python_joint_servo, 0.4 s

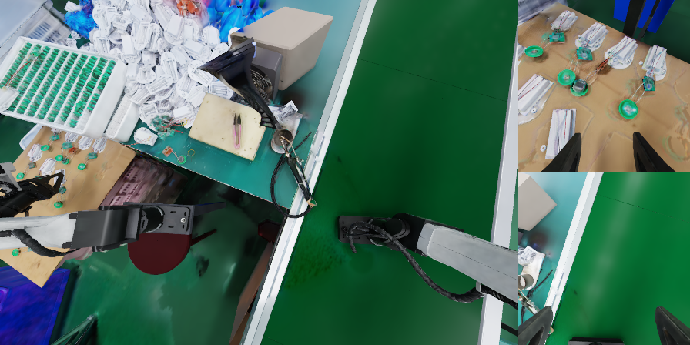R joints -12 78 98 -84 -7 -10, 276 -350 306, 44 3 -90, 0 -100 -3, 94. L joints 93 151 101 -34 51 79, 111 788 -75, 77 10 -62, 17 -99 5, 48. Camera 74 4 442, 17 3 -99, 5 -100 -2
right.servo_j([-0.217, 1.358, 1.703, -1.472, -0.118, -0.178])
right.gripper.move(0.094)
left.servo_j([1.615, 2.640, 1.765, -0.593, 0.889, 1.375])
left.gripper.move(0.048)

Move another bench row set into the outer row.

left.servo_j([1.544, 2.605, 1.650, -0.544, 0.967, 1.454])
left.gripper.move(0.054)
